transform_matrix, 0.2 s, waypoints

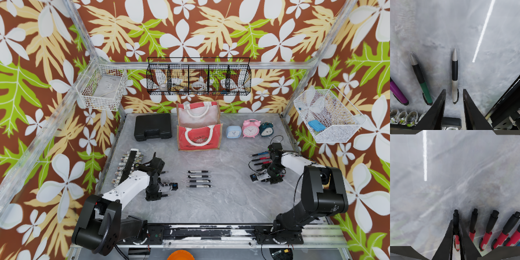R 255 -323 19, -1 0 -100, 98 21 -1, 9. L 172 256 32, -1 1 -100, -99 -14 1, 27. Camera -105 63 901, 62 0 -78, 0 -100 0
right matrix: -0.210 0.978 -0.010 0.255 0.978 0.210 -0.003 -0.323 -0.001 -0.011 -1.000 0.019; gripper: 0.009
left matrix: 0.139 -0.990 -0.010 0.172 -0.990 -0.139 0.010 0.256 -0.011 0.008 -1.000 0.032; gripper: 0.027

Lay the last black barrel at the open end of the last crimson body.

right matrix: -0.217 0.976 -0.006 0.257 0.976 0.217 -0.004 -0.329 -0.002 -0.007 -1.000 0.019; gripper: 0.004
left matrix: 0.141 -0.990 -0.007 0.172 -0.990 -0.141 0.009 0.257 -0.010 0.006 -1.000 0.017; gripper: 0.028
